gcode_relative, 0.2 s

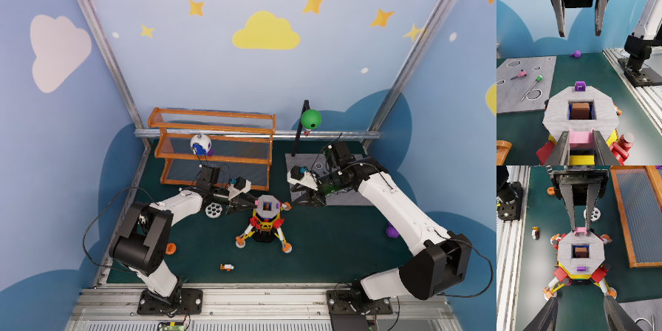R 262 -93 246, 7 71 -70, 99 -10 0, 45. L 275 38 179, -8 -97 -23, -100 9 0, 24. Camera -138 74 882, 64 -2 -77, 0 -100 2

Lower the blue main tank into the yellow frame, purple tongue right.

T1 G91 G1 X0.0 Y0.0 Z0.0 A0.0 B0.0 C0.0 S45.6
T2 G91 G1 X-0.9 Y-0.6 Z-0.8 A0.0 B0.0 C0.0 S9.8
